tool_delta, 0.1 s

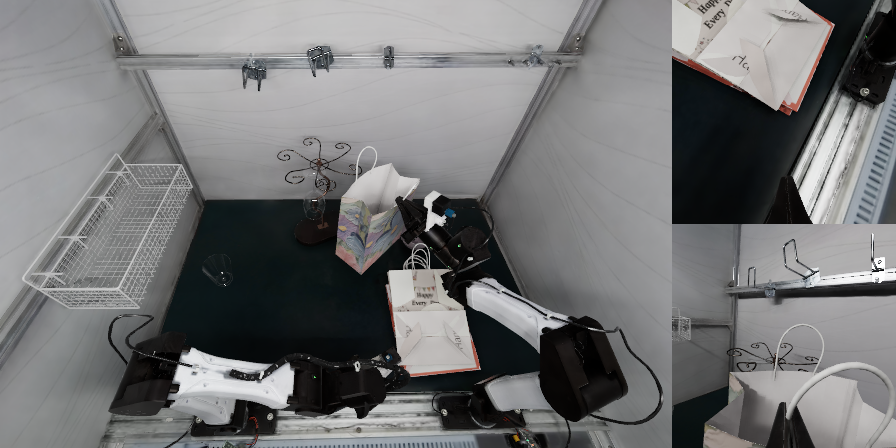R 160 516 514, -65 -31 70, 75 -10 65, 3. L 100 760 182, 60 73 34, 49 1 -87, 0. Camera 890, 0 76 65, 100 -1 0

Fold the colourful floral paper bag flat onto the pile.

R527508497496495505497 L503500497500501500501
